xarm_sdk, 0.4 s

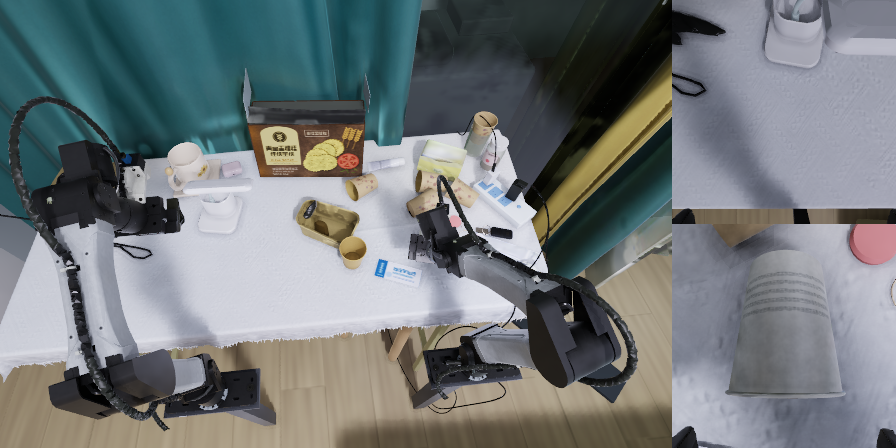R 283 -263 73, 52 -14 -84, -26 -97 1, 87. L 275 341 321, 47 -1 -88, 0 -100 1, 93. Camera -146 13 914, 53 -3 -84, -10 -100 -2
right.set_servo_cartesian([282.5, -263.0, 72.8, 179.5, -32.4, -14.7])
right.set_gripper_position(792)
left.set_servo_cartesian([274.8, 341.4, 320.5, 179.2, -27.8, 0.4])
left.set_gripper_position(850)

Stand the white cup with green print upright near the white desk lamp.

right.set_servo_cartesian([302.5, -265.0, 51.9, 180.6, -33.6, -15.3])
right.set_gripper_position(798)
left.set_servo_cartesian([274.8, 341.4, 320.6, 179.1, -27.8, 0.4])
